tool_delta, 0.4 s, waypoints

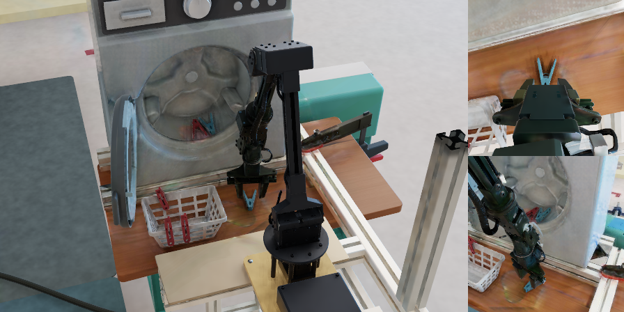R 35 874 957, -1 99 11, 100 0 7, 34. Camera 915, 0 63 77, 100 0 0

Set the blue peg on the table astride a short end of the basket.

R497499526500500497501
